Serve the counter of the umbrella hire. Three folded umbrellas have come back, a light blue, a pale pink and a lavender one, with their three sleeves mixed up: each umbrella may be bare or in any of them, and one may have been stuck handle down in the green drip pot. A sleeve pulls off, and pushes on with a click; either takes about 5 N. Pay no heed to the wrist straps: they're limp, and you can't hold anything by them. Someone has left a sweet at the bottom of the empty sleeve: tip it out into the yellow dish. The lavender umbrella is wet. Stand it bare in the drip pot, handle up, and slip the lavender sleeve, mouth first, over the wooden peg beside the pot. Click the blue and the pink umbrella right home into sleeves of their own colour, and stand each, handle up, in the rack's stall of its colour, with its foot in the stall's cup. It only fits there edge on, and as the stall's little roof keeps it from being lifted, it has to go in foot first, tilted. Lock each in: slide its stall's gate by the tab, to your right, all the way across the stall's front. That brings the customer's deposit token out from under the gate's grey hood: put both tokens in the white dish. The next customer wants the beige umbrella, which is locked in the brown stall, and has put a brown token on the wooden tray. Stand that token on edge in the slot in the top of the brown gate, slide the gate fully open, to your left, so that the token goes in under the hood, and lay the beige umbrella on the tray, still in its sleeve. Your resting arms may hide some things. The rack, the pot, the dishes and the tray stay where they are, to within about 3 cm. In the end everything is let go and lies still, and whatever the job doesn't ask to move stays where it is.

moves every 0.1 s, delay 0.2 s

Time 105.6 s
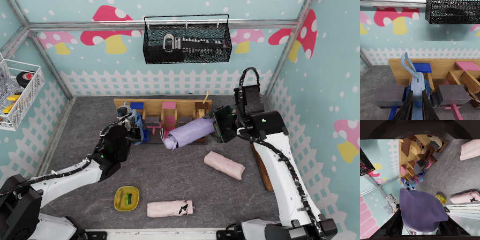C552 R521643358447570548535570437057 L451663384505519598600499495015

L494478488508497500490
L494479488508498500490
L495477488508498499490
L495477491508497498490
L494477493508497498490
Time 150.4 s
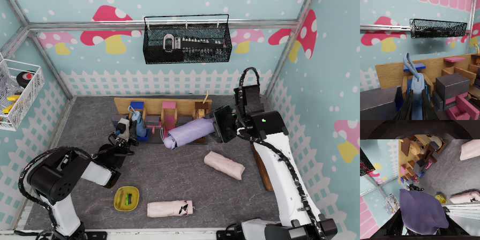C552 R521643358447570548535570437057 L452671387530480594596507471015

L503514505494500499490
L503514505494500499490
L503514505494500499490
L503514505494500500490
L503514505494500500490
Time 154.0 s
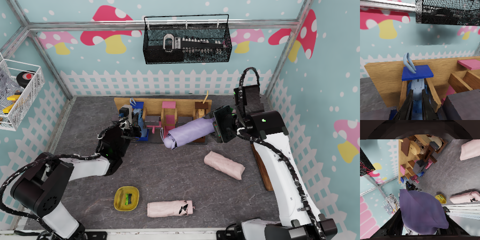C552 R521643358447570548535570437056 L453670396521506598598499479015

L497514499479492504490
L497512499485494503490
L497510499490496502490
L497510498494498501490
L497509498495499501490
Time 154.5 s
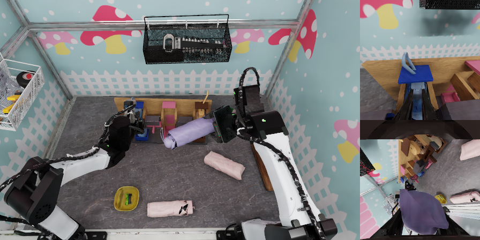C552 R521643358447570548535570437056 L454670397512523596599500487015

L497509498495499501490
L497509498495499501490
L497509498495499501490
L497509498496499501490
L496509498496499501490
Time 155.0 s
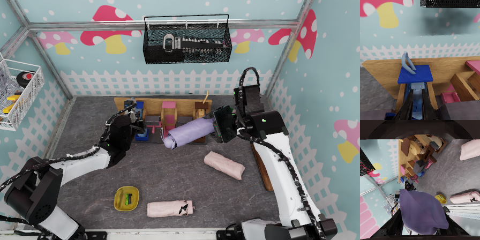C552 R521643358447570548535570437056 L454670397511525596599500488015

L496509498496499501490
L496509498496499501520
L497509498496499501520
L496509498496499501516
L497506499
L497506499497500501500
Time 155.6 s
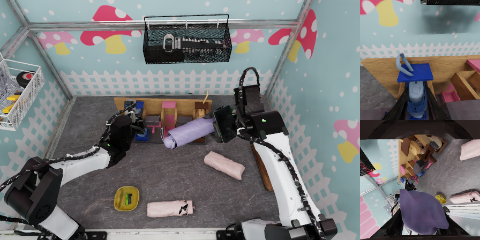C552 R521643358447570548535570437056 L454671397511526596599499489033

L497506499497500502500
L498501497497499502500
L499496495496498502500
L498492485493497502500
L495488475491497502500
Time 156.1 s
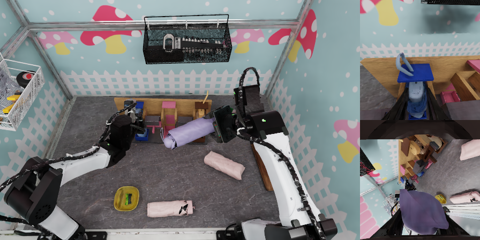C552 R521643358447570548535570437056 L454671397511527596599499489033

L494484465489497502500
L493480462489496501500
L492479464488495501500
L490483464487494502500
L477497468488494503500
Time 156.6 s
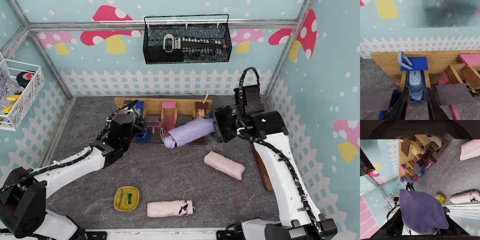C552 R521643358447570548535570437056 L455668388510539592599499490033

L464509470491495503500
L459514474494496503500
L458521477496497502500
L463523480498499501500
L466523482
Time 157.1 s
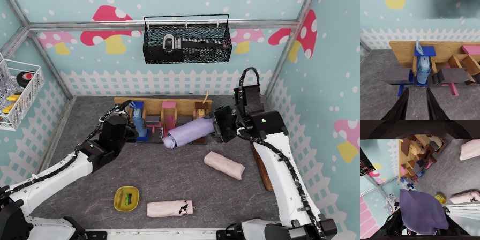C552 R521643358447570548535570437056 L447668378505549587600499495033

L478511488
L492504497504502500500
L501503503505503500500
L503507509505502500500
L502511512503501501500
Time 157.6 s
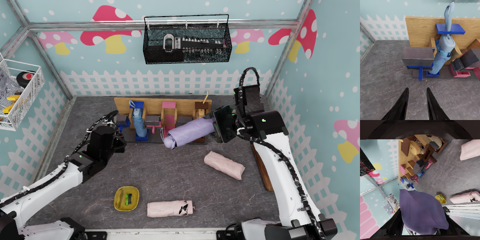C552 R521643358447570548535570437056 L436678373503554584600499497033

L501508513503501502500
L500502512504501501500
L500496512505501501500
L500494512504501501500
L500494512504501501500
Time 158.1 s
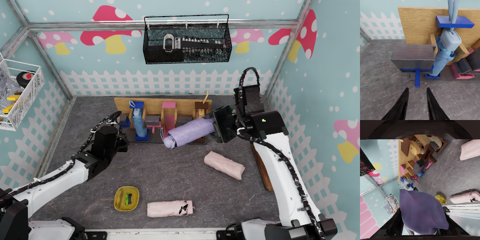C552 R521643358447570548535570437056 L437683377504554584600499496033

L501491512504501501500
L501488513505501500500
L501487512505501500500
L500488509505501501500
L500489506505501501500
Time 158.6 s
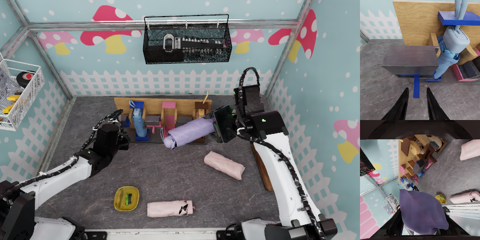C552 R521643358447570548535570437056 L438685380504555584600499496033

L500489504505501501500
L500489504505500501500
L500490504504500501500
L499490503504500501500
L499490503504500501500
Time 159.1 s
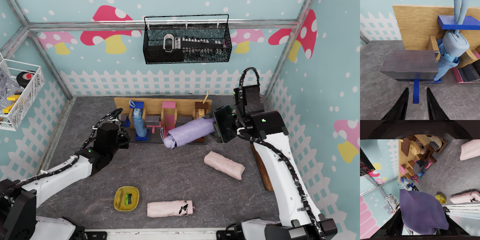C552 R521643358447570548535570437056 L438684381504554584600499496033

L499490503504500501500
L499490503504500501500
L499490503504500501500
L499490503504500501500
L499492502503500501500
L499493502
L498494501
L498494501
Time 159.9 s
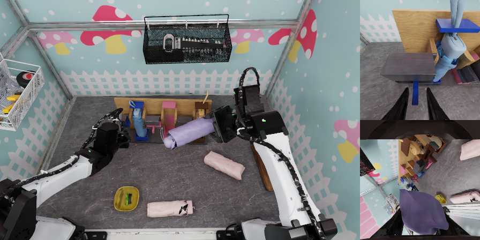C552 R521643358447570548535570437056 L438683382505552585600499495033

L498494501
L498494501
L498494501
L498495501
L498495501
L498495501
L498495500
L498495500
L498495501
L498495500
L505494500
L512493500
L522494499
L531499498
L533506497
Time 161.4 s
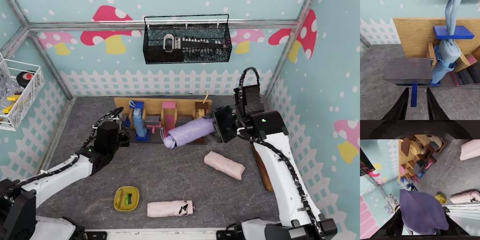C552 R521643358447570548535570437056 L440680383504550586600500495034

L535506496
L535506496498499498500
L534505496498499498500
L526505496498499498500
L517505496497499499500
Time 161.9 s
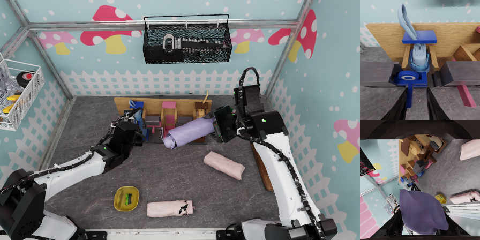C552 R521643358447570548535570437056 L453680382504549587600501495034

L509503493498499498500
L508501489498501498500
L505498482498502498500
L503495477498502498500
L501493474498503498500
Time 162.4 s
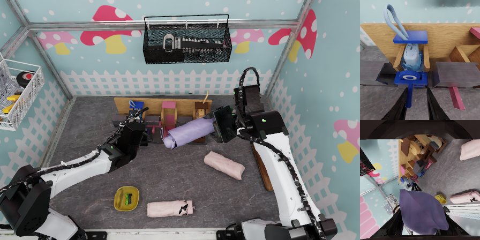C552 R521643358447570548535570437056 L456680382501549587600502498034

L499495474498503498500
L498498478497502499500
L497503481496501499500
L494508483496501501500
L493509483496500501500
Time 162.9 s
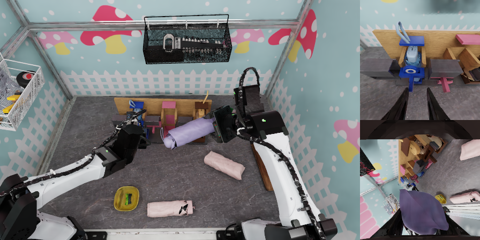C552 R521643358447570548535570437056 L457674377504548588600499496034

L493508482496500501500
L494506484496500501500
L494507486496500501500
L494510489496500501500
L495511490496500502500
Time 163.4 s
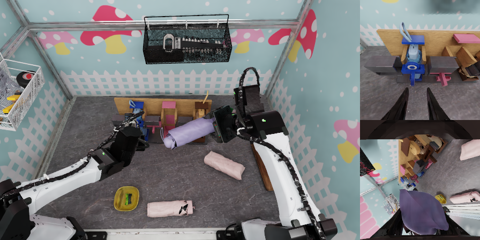C552 R521643358447570548535570437056 L456673374504548588600499496034

L495511491497500501500
L495510491497500501500
L496510491497500501500
L496508492
L496508492
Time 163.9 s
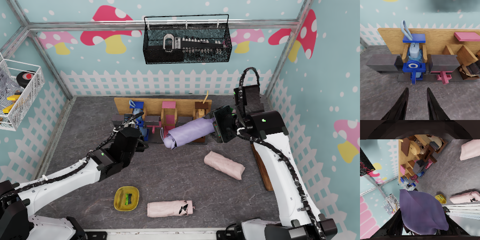C552 R521643358447570548535570437056 L455673373504549587600499496034

L497508492
L497508492
L496508492
L496508492
L496508492
L497508492
L496508492
L497507493
L498506494
L498506494
L498506494
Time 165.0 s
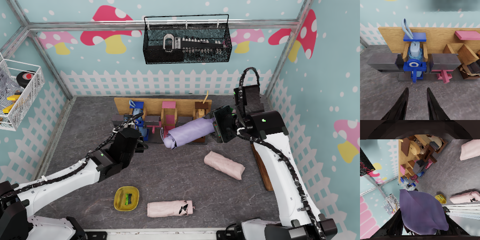C552 R521643358447570548535570437056 L455674372504549587600500496034

L498506494
L498506494
L498506494
L499505495
L499504497
L500502499
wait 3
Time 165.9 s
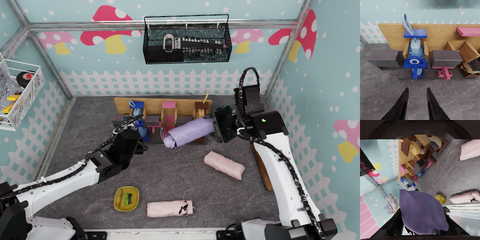C552 R521643358447570548535570437056 L454675371504551586600500496034

L507492496500505505540
L515483493500510510540
L522472489501516516526
L525462489503519518507
L526456484505523523500
L526454479505527528500
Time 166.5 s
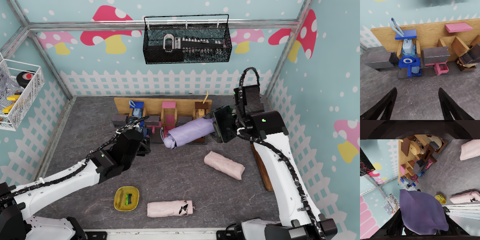C552 R521643358447570548535570437056 L459672368508552585599508486078

L525453474506529531500
L523452471507531533500
L517457471507529532500
L513463472507527530500
L508470475506523527500
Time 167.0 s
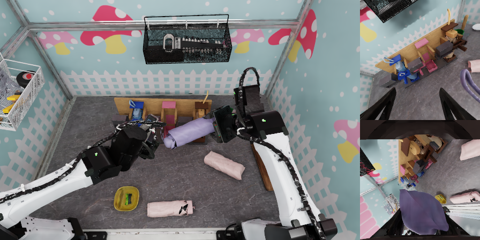C552 R521643358447570548535570437056 L471653359522549584582537456080

L506474476506521525500
R488498515500499500490 L505476479506519522500
R476496530500497500490 L503476480506518519500
R466496543501496500490 L502479484506515515500
R461497546502496501490 L502482487505513512500
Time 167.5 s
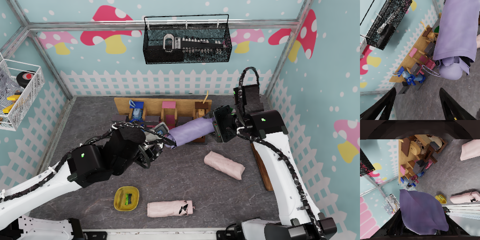C552 R520643360447570548535569437056 L476642349531551580553561441080

R474497531 L503489495504509509500
R488494517503501501490 L504494502503506506500
R498491506503502500490 L505495504502504503500
R500490504503502500490 L505495504501503502500
R499491503503501500490 L505495503
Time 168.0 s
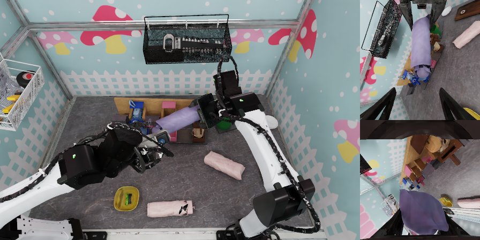C552 R510645372444571544538568438056 L476638345534552579537569438080

R499494503 L505495503
R499495502 L505496504
R499495502 L504496504
R499495502 L505496504
R499495502 L504496504
R499495502 L504496504
R499496502 L504496504
R499497502 L504496504
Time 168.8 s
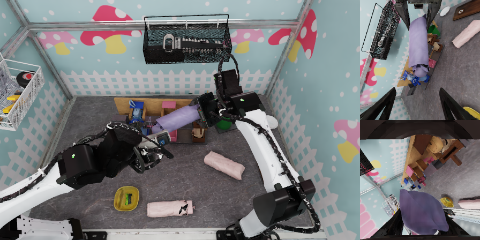C552 R510644372445570545538569439056 L476638345535552578535570438080

L505496504
L504497504
L503499503
L502500502
L502499502
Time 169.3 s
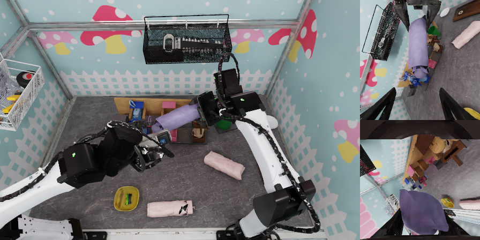C552 R510643372445570546538570439056 L477637345535552578535570438080

L502500502
L502500502
L502499502
L502500502
L502500502
L502499502
L502500502
L502499502
L502500502
L504505510501501498500
L507511518502503497500
L510515522503503496500
L512515520503505496500
L514508516504505495500
L513502512503504495500
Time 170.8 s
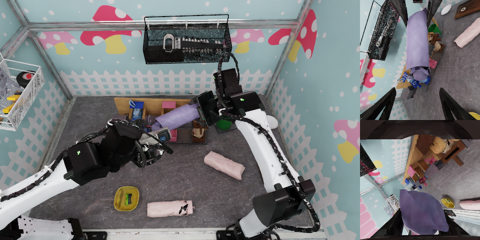C552 R509643373445569546538570440056 L477642350536552578535570438080

L512502511503504496500
L511504510502503497500
L509507511502503498500
L508509510502503498500
L508509510502502498500
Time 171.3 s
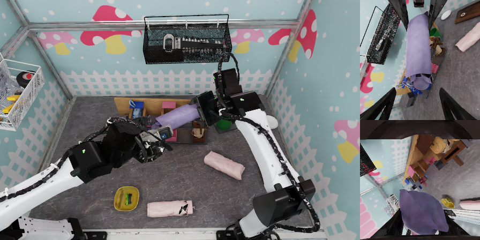C552 R509643373445569546538570440056 L479643354541548578535570438080

L508508510502502498500
L508506508501502498500
L506505506
L505504504
L505504503
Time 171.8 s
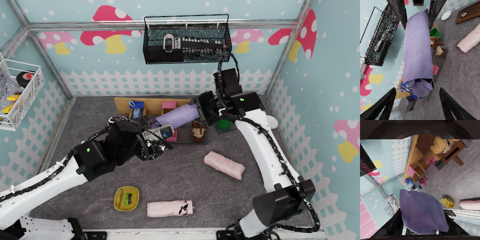C552 R509643373445569546538570440056 L480645356542547578535570438080

L504504503
L504504503
L504504504
L503504504
L503504503
L503504503
L503504503
L503504503
L503504503
L503504503
L503504503
L502503502
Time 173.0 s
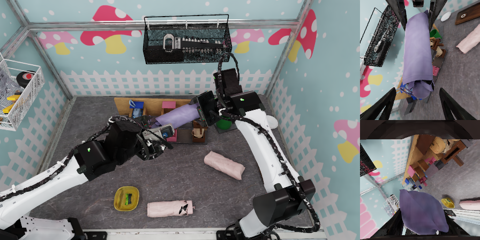C552 R509643373445569546538570440056 L481645357543547577535570438080

L502501501
hold
hold
L500500500501500500460
L500500500501500500460
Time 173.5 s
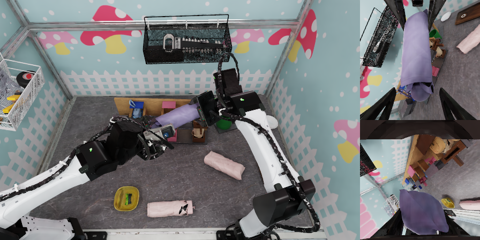C552 R509643373445569546538570440056 L481646357543546577535570438080

L500500500500500500460
L500500500500500500460
L500500500500500500470
R499500497 L499500500500499500493
R498499497
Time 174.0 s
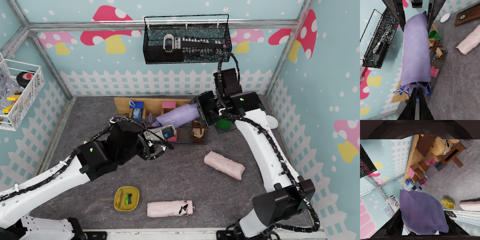C552 R510643373446570547538570439056 L482646357544546577535570438003

R498499497
R498499497
R503499500 L489501495
R508499502 L479502490
R516498506 L465503483
R521497508 L454502478
R527498511 L448500474
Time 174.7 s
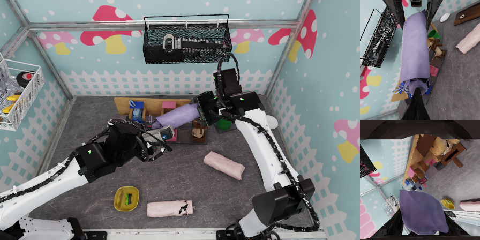C552 R510643374445570547538570439056 L479647356544546577535570438000

R528502511 L447500470
R529503511499497499490 L446504469
R529502510500496498490 L447508468498503503500
R526494510506492496490 L465509476497503504500
R523486509512488493490 L485509484497504504500
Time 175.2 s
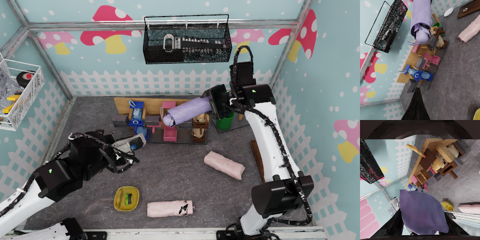C552 R521641380446568549536572440056 L458646348542543580540571442000

R522484515519484490490 L499510491496505503500
R523485521524482487490 L502511494496504503500
R530493534528480483490 L502509495497503503500
R536498546533479480490 L500507495498502502500
R542500554537478476490 L500506495498502502500
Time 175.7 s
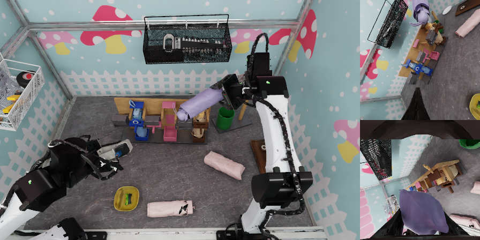C552 R531634387446563556550577461056 L451646344543544579538571441000

R544499554539478474490 L499504495
R546496551541478471490 L499503495
R547493547542479470490 L499503495
R548493541540480469490 L500503495
R553495542540484466490 L500503495
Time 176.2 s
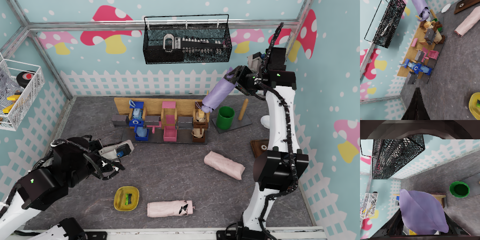C552 R548636406447553566574567506056 L451647344543545579537571440000

R555502539535488467490 L500503495
R546504529529489472490 L499503496
R536499521526489475490 L499503496
R531495517525489477490 L499502496
R527494514522491480490 L500502496
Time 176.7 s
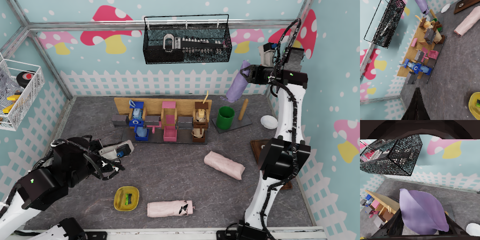C552 R567637420452542577587530538056 L451647344543545578536571439000

R525497512518493483490 L500501496
R518503508513495488490 L499501496
R512507505509496491490 L499501497
R507507503506497495490 L499501497
R506506501503498497490 L500501496
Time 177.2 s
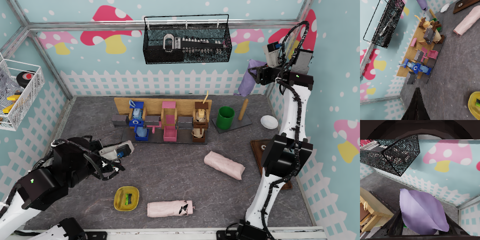C552 R575637425453535581587504549056 L451648343543546578536571439000

R505502500502499498490 L500501496
R505500499502499498490 L499501497
R506501499 L499501497
R506501499 L499501497
R506501499 L499501497
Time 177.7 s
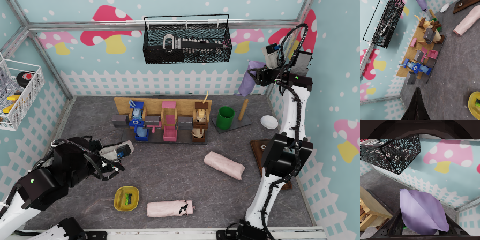C552 R575638425452535581586500551056 L451648343543546578536571439000

R506501499 L499501497
R506501500 L500501497
R506501500 L499501497
R504501500 L499501497
R502501500 L499501497
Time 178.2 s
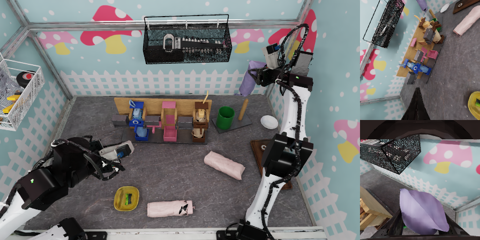C552 R576638425452535581586499551056 L451648343543546578536571439000

R502501500 L499501497
R502501501 L499501497
R502501501 L499501497
R502501500 L499500498
R502501500
R502501501
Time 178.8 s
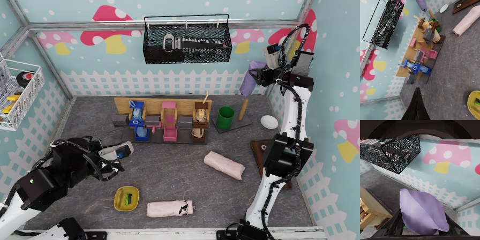C552 R576638425452534581586499551056 L451648343543546578535570439000

R502501501
R502501500
R502501500
R502501501
R502501501
R502501501
R502501501
R506491481498502505490 L511500504495504494540
R509480462495503510490 L521500508490507489540
R497470445491505517490 L532499513484511483540
R480454435491506521490 L541494516481514477540
R452452434490506524490 L543488517479517472533
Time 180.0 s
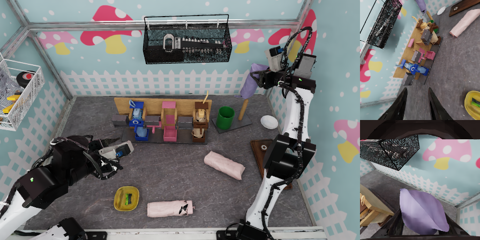C552 R579640421452536580587506549056 L453649344547549573536565433043

R433459438489505527490 L543484516477519468513
R425475443487504530490 L537476513479518468500
R428488448486506531490 L533475510481518470500
R439499449484509532490 L526477507483517473500
R446503450484511532490 L520478506484516475500
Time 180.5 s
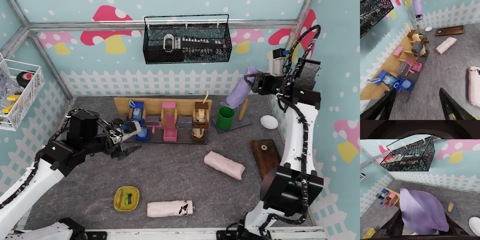C552 R559625396447531579583536542056 L464652353570552549538531413080

R446507455485512532490 L516480505487514479500
R444511462485511532490 L513481504489512482500
R443514475487511530490 L514484502493509487500
R446516486487512529490 L515487502496507490500
R448515496490513526490 L513489501499504493500
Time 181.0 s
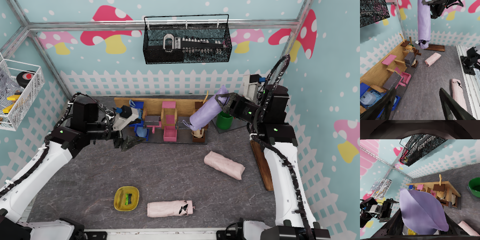C552 R530630373438527574565571528056 L469649357586541529531504405080

R450511500492514524490 L509490502500503495500
R472499505497514518490 L507491501501502497500
R495488510501514513490 L506493500500502497500
R511483514504513508490 L506494500500502498500
R513487513504512505490 L506494501
